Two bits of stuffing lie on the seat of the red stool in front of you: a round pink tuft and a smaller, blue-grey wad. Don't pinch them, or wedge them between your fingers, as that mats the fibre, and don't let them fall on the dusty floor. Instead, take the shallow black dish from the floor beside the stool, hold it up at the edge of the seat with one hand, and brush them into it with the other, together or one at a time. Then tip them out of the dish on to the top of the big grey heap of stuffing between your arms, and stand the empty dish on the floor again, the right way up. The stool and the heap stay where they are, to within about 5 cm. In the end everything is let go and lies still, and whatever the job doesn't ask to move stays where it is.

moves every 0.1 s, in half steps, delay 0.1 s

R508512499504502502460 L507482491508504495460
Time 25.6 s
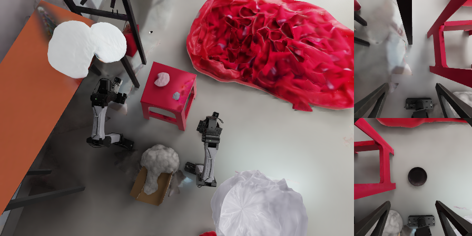C576 R553804311516589543593501463083 L411803365517589543594499465083

R516526500506504503460 L515464485515506493460
R526538500513506505460 L524438474525512488460
R532534501521508506477 L533416465535516483460
R529520505524506504487 L537412464534516481460
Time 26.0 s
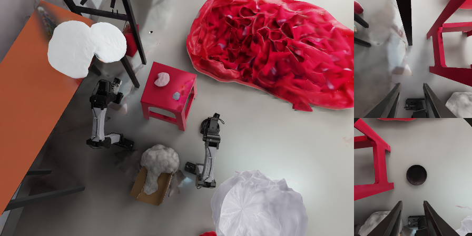C576 R557813309515590541591504458032 L412798361521584550593499463016

R527518511526504503500 L543404466538520478476
R530520517528504503500 L545398468540520478494
R528520515524504504500 L542406472536520478500
R528520515526504503500 L543402470538520478500
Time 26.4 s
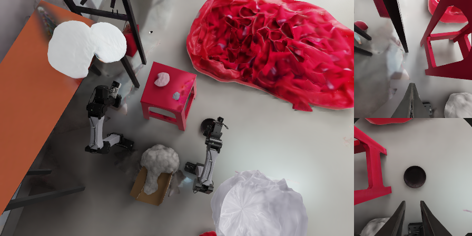C576 R562821308515588546588510454031 L416787356530574560590498456000

R530520519528504503500 L543398466540520476500
R528520515526504503500 L543404468538520478500
R530518517528504503500 L553402469538518476500
R530520519528504503500 L566404472536518476500
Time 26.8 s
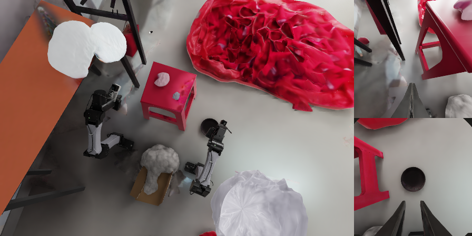C576 R567828308514585551585516450031 L423777351542563565585498447000

R528516517526502502500 L560414478532516477500
R526512518526502500500 L559422488528508479500
R526510520528502499500 L562430496526502481500
R528514517528502499500 L576430497526504481500
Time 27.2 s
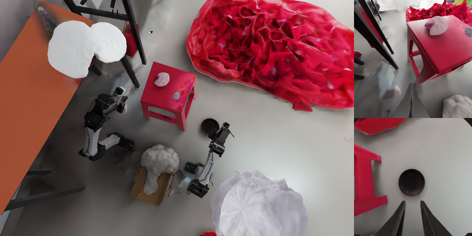C576 R570835308513582555583522448031 L434772347554555564577498437000

R522502516524500498500 L547438508522496482500
R528508517526502500500 L546440516520492482500
R536518519530504499500 L556440515520492480500
R544536514530508501500 L577438507520500480500
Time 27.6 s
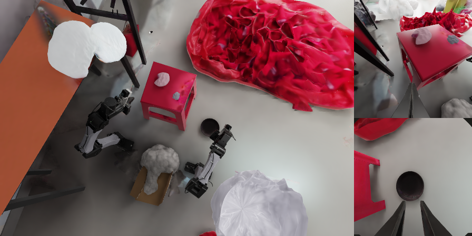C576 R575841308514579560579528446031 L444768345559549564574499433000

R534520517526504500500 L555440511518496480500
R533514525528502497500 L554442515516492480500
R537520529530502497500 L561444510516492482500
R538540522526504502500 L570438501516494480500
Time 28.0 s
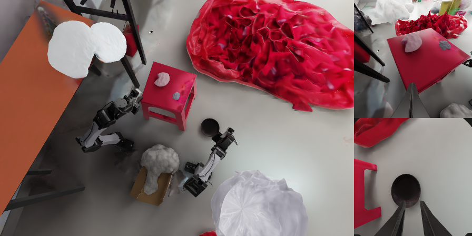C576 R579849308515574566576534444031 L457767345562547563571501430000

R532530519522502500500 L555442507514492481500
R525514526522500496500 L545450512510488483500
R519506530522498494500 L537452511508488483500
R515512527518498494500 L537450505508490483500
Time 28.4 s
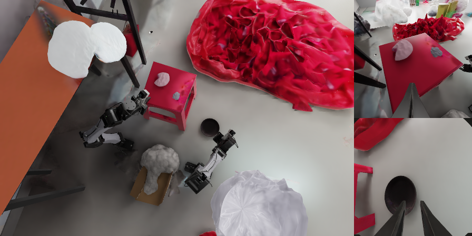C576 R582857309515571569574538444031 L467765345562544564571502430000

R512514523514500497500 L531456505508492483500
R512506521512500497500 L525460506507492485500
R512500519512500497500 L519458506507492485500
R510500517512500497500 L518458504507492485500
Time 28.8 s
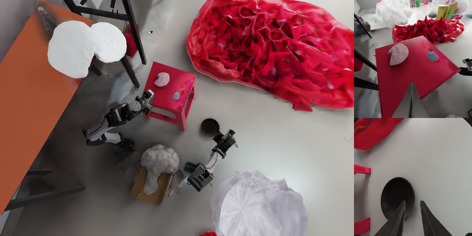C576 R584861310516569570574539445031 L472765345562543565572502431000

R506504516510500499500 L516462504507494485500
R503506514508500499500 L516462502507494485500
R503504514508500499500 L516462504507494485500
R503500512508500499500 L514462503507494485500
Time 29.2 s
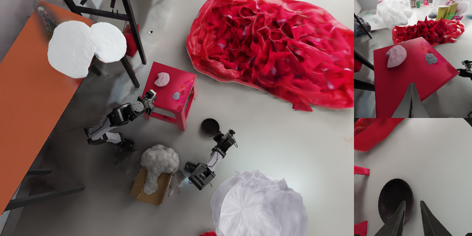C576 R584863311516569571574539445031 L475765345562543566572502431000

R503496510508500499500 L509462505505494485500
R503494510508500499500 L502462504505494485500
R503494510508500499500 L500460504505496485500
R501494508506500501500 L500464504505496487500
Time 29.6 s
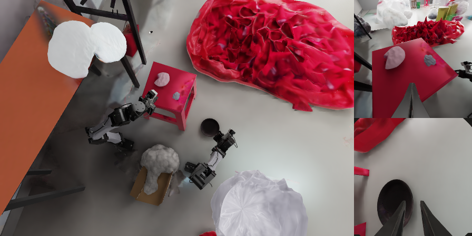C576 R585863311517568572574539445031 L476764345562542566572501431000

R499496508 L500464504505496487500
R499496506 L500470504505496489500
R498496504 L500482502503496494500
L502494502
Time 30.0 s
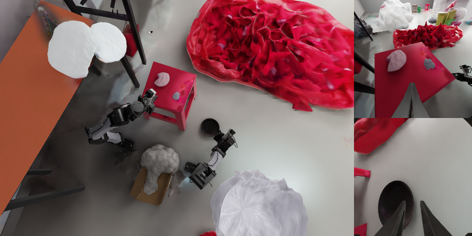C576 R585863312517566573574541446031 L476760345563538568574499432000

hold
hold
hold
hold
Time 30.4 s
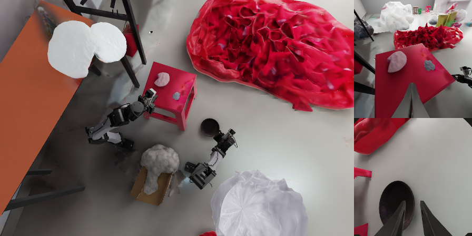C576 R585863312516566573574541446031 L476760345562538569574499433000

hold
R494518503
R486534505
R479554510
R477560516
R490548519503502494500
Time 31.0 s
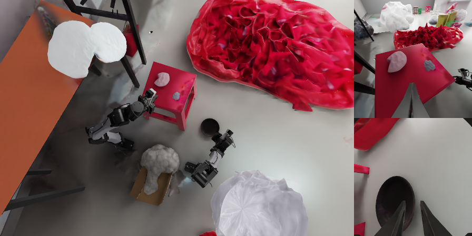C576 R579872312512568572573543447031 L476760345562538569574499433000

R502530520505506489500
R516506519507506487500
R513500511503506490500
R512500503499506492470
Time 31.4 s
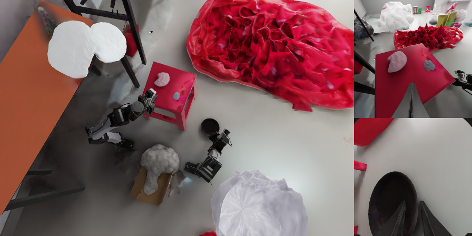C576 R578875315513566574574543449031 L476760345562538569574499433000

R510502501497506494470
R508502499498504496489
R508506495496504496495
R506506495493502495495
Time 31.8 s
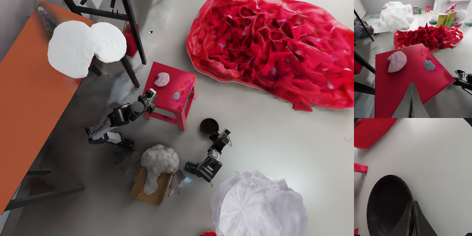C576 R579875315514565575574544449007 L476760345562538569574499433000

R506506495495502494495
R506484495496502496495
R504464496494502497495
R496424500494500497495
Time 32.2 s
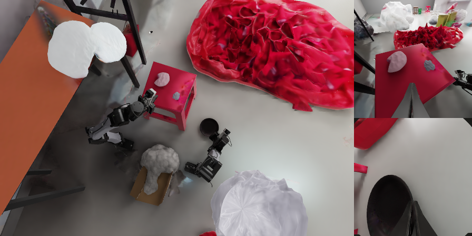C576 R579874314516567573573541446006 L476760345562538569574499433000

R489384511
R476354524504492500495
R464350524502490504495
R449362517497488508495
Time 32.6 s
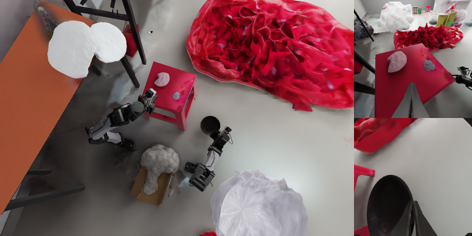C576 R577852319517564575578538450006 L476760345562538569574499433000

R443368512495488511495
R441364510495490511495
R443358510497490510495
R443354510499492510495
